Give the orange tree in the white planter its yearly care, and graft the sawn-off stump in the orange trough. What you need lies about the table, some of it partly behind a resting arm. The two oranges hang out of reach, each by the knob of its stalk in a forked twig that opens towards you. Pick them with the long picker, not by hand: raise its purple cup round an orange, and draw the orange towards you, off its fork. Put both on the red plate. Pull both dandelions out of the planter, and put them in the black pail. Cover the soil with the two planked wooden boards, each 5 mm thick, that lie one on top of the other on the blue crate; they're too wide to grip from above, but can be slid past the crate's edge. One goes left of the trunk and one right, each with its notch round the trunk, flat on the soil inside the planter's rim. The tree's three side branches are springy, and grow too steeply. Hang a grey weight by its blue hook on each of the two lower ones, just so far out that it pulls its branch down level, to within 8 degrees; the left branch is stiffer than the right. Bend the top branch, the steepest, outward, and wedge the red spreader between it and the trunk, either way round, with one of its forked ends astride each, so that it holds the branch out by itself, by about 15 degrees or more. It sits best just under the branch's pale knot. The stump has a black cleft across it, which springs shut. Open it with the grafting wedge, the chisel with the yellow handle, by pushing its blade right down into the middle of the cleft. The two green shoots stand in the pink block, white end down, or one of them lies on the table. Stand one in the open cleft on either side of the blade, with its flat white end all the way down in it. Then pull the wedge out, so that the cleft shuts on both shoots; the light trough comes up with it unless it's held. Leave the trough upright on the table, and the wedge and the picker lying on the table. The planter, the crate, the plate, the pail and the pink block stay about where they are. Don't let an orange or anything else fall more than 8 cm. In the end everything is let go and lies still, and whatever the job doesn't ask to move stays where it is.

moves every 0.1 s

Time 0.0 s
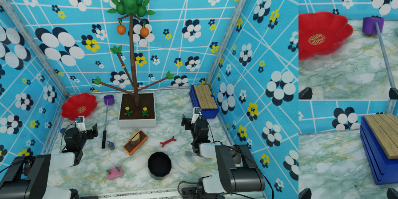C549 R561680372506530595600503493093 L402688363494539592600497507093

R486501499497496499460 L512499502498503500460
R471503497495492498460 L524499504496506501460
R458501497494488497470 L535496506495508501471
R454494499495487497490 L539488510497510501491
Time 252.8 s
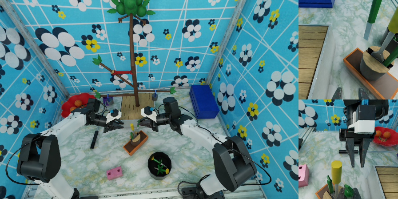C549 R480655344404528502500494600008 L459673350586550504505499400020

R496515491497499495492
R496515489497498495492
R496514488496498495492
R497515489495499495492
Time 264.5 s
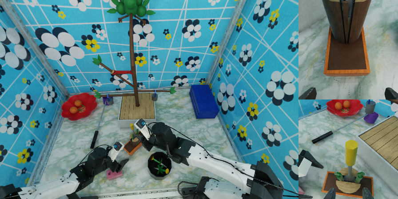C549 R482660333432549555562497579033 L459697320558559556570498429083

R497472510503515507500 L505488513506497497500
R493469507504511508500 L504488512506497497500
R492470507504509508500 L504488512506497497500
R492473507503507508500 L504488511506498497500
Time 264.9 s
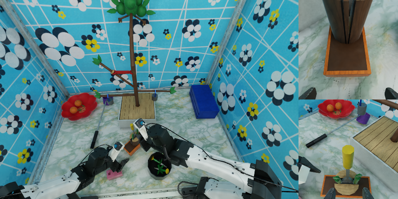C549 R481658333437549561568496573033 L460698321558559556570498429083

R491473506503506508500 L504488511506498497500
R490473505503505508500 L504487511506498497500
R492473505503504508500 L503487511506498497500
R494474506503503508500 L503487511506498498500
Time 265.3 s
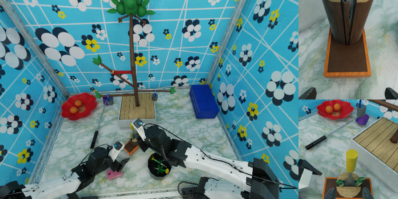C549 R479657333438548562569496572033 L460697321559558556570498429083

R496476506502503508500 L503488510506498498500
R496476506502503507500 L502490508504498498500
R496476506502503507500 L502492506503499499500
R495476506503503508500 L502494504
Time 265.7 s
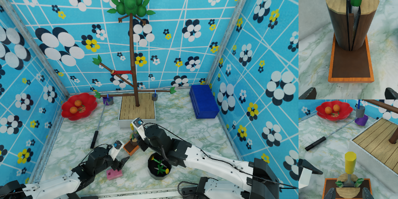C549 R479655333439547563570496571033 L460696323558556559572500430083

R496479505502502507500 L502495503
R497486503502501505500 L502496502
R498489502502501504500 L501498501
R498492502502500503500
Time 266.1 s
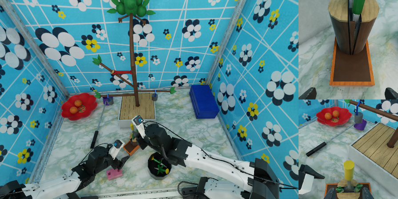C549 R478652334438544565571498570033 L461695324558555560572500430083

R499494501
R499496500
R500497500
hold
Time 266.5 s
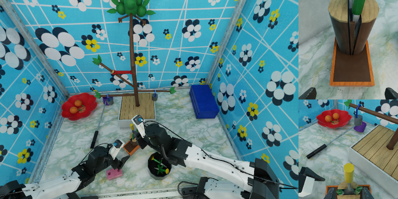C549 R478651335437543565572498570033 L461694324558555560572500430083

hold
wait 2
R497499502 L504500504501500499500
R494500505501499502500 L507498508503499498500
R490502508 L511501512503499497500
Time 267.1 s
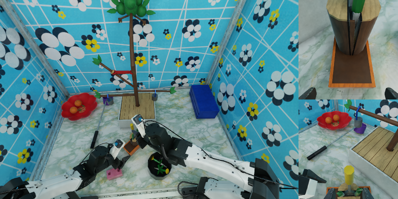C549 R477650335437541566572499570033 L461696324558555560571500430083

R487506511 L514501515504499496500
R486513513 L514503516503499497500
R487515514 L514505516503499497500
R490514512500499498500 L512504513502499497500
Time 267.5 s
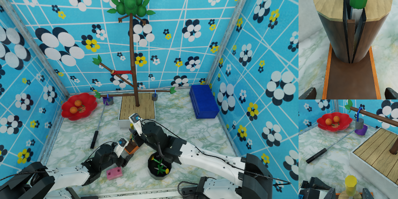C549 R474653338436541565571500570033 L465700328558556559571500430083

R491512511 L510505511501499498500
R493510509 L507502507
R495509507 L506501506
R497508505 L503500503
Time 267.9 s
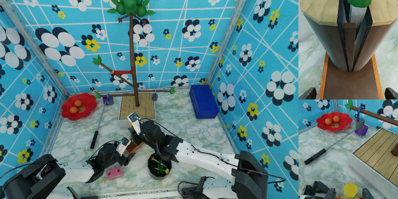C549 R472654340436540565571499570033 L467702330558556559571501430083

R498507504 L502500502
R498508503 L501498502
R499509503
R499508503499499498466 L500500501500499499473
